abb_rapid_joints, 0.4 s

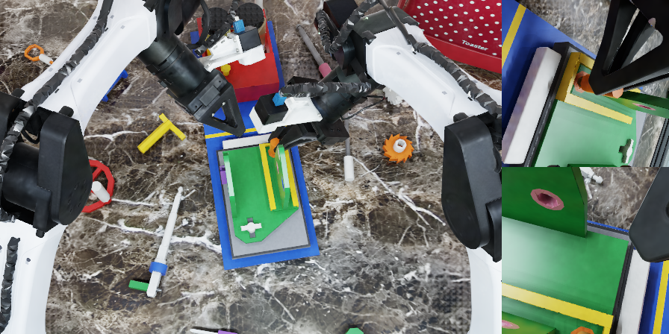R joints 22 126 98 -64 -45 -93, 341 -41 70, -29 64 -71, 91 41 0, 15. L joints -22 139 124 -86 45 32, 357 30 99, -40 -60 -69, -60 -40 69, 33. Camera 1 -2 853, 36 1 -93, 0 -100 -1
T_ROB_R: MoveAbsJ [22.1,126.4,98.1,-63.6,-44.5,-93.4], vmax, fine, tool0;
T_ROB_R: g_MoveTo 14.5;
T_ROB_L: MoveAbsJ [-21.7,138.7,124.1,-86.0,44.9,32.0], vmax, fine, tool0;
T_ROB_L: g_MoveTo 33.0;

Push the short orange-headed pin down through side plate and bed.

T_ROB_R: MoveAbsJ [22.2,127.4,97.5,-62.8,-42.9,-93.2], vmax, fine, tool0;
T_ROB_R: g_MoveTo 12.3;
T_ROB_L: MoveAbsJ [-21.8,138.4,123.9,-85.9,44.8,31.9], vmax, fine, tool0;
T_ROB_L: g_MoveTo 34.1;
